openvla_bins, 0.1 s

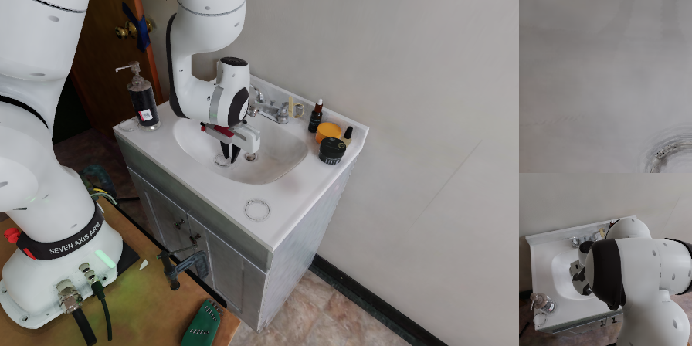R -99 -51 913, -12 67 73, -82 -48 31, 22. Camera 534, 6 -69 -72

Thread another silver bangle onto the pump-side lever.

128 129 128 128 128 128 68
